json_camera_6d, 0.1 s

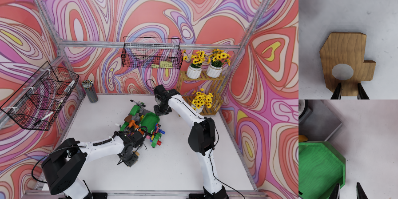R 74 98 880, -10 48 87, 96 -20 22, 22. L -116 358 764, -1 69 73, 77 47 -43, 20. Camera 818, 2 -70 -72
{"right": {"position": [0.074, 0.098, 0.880], "rotation": [-0.277, -0.856, 0.437, 0.955, -0.196, 0.223], "gripper": 0.022}, "left": {"position": [-0.116, 0.358, 0.764], "rotation": [0.637, -0.554, 0.536, 0.771, 0.470, -0.430], "gripper": 0.020}}

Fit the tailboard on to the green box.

{"right": {"position": [0.074, 0.098, 0.880], "rotation": [-0.277, -0.856, 0.437, 0.955, -0.196, 0.223], "gripper": 0.022}, "left": {"position": [-0.118, 0.359, 0.764], "rotation": [0.631, -0.550, 0.547, 0.776, 0.468, -0.424], "gripper": 0.000}}
